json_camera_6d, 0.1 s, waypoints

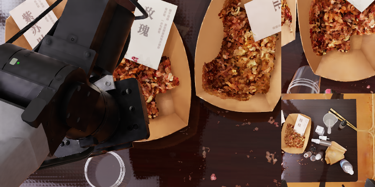R 316 -11 377, 23 -28 93, 97 -2 -24, 92. L -25 42 704, 25 19 95, 95 -23 -20, 6. Camera 752, -25 -21 -95
{"right": {"position": [0.316, -0.011, 0.377], "rotation": [-0.085, -0.959, -0.270, 0.970, -0.018, -0.243], "gripper": 0.092}, "left": {"position": [-0.025, 0.042, 0.704], "rotation": [-0.184, -0.954, 0.237, 0.951, -0.233, -0.202], "gripper": 0.006}}

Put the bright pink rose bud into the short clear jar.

{"right": {"position": [0.316, -0.011, 0.377], "rotation": [-0.085, -0.959, -0.270, 0.970, -0.018, -0.243], "gripper": 0.092}, "left": {"position": [-0.053, 0.084, 0.704], "rotation": [-0.164, -0.952, 0.257, 0.956, -0.218, -0.194], "gripper": 0.002}}
